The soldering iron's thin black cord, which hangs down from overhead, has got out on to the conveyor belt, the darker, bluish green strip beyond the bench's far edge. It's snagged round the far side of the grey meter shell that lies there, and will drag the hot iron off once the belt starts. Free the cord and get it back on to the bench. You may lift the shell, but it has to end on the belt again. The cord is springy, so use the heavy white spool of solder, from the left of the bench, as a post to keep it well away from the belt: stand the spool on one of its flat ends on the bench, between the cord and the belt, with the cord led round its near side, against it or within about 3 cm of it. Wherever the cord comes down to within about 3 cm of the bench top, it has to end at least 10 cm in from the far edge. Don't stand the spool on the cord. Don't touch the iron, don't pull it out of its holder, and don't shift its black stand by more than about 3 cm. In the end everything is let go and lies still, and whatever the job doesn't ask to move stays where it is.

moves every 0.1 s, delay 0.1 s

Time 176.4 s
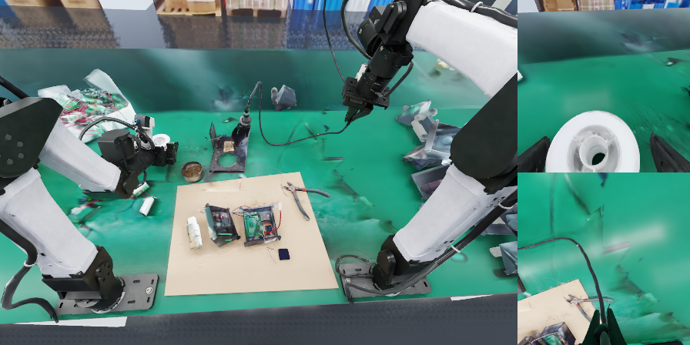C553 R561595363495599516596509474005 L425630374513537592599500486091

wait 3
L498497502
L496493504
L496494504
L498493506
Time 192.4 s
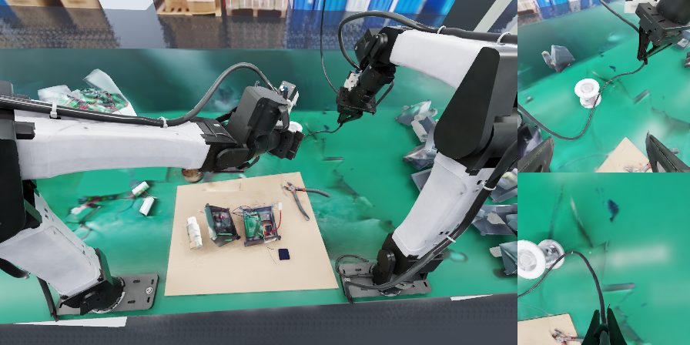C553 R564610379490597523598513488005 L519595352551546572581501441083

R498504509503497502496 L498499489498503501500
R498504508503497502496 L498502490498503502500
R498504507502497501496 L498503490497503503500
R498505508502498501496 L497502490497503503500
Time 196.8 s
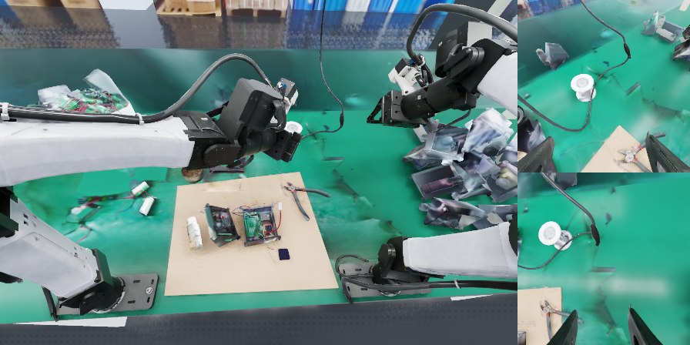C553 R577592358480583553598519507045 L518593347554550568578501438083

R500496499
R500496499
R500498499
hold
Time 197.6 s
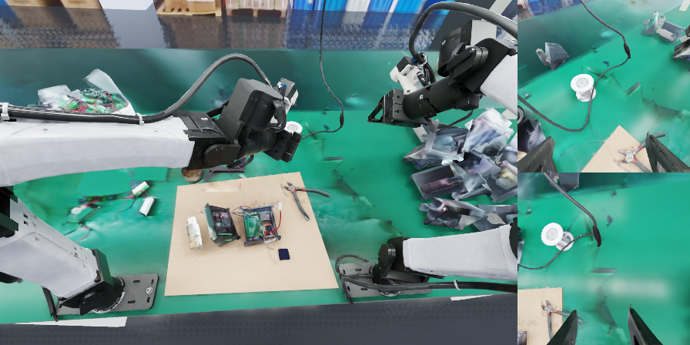C553 R577591358480582554598519507045 L518593347554550568578501438083

hold
hold
hold
hold
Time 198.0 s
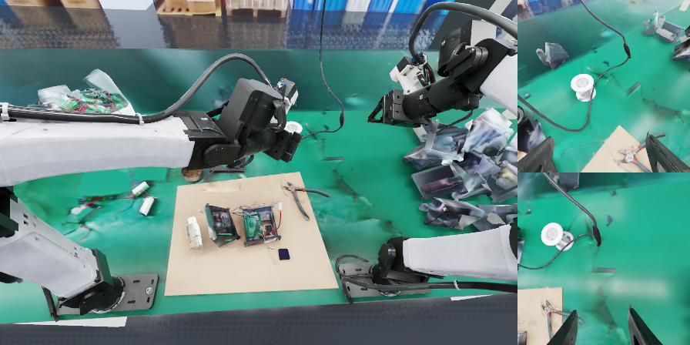C553 R577591358480582554598519507045 L518593347554550568578501438083

hold
hold
hold
hold
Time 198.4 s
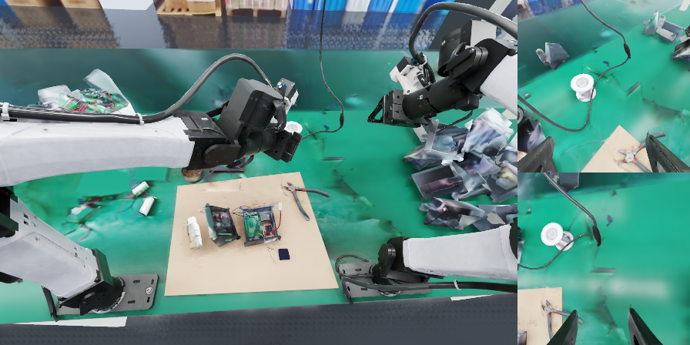C553 R577591358480582554598519507045 L518593347554550568578501438083

done
